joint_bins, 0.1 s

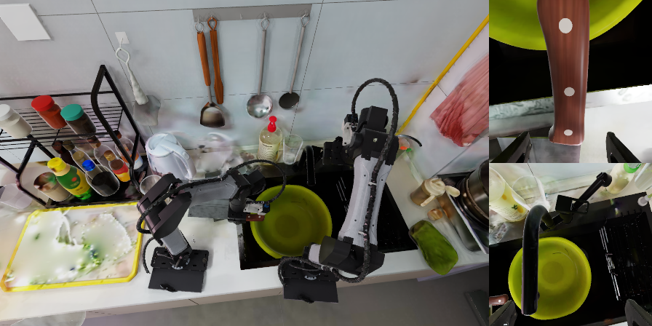R joints -14 76 99 -84 -6 -11, 271 -278 328, 49 -1 -87, -3 -100 0, 93. L joints -49 92 55 -54 0 40, 170 36 58, 0 0 -100, -100 -1 0, 65. Camera -194 -8 957, 56 3 -83, 7 -100 1

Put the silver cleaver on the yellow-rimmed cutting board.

128 128 128 128 128 128 255 128 129 126 131 128 128 177
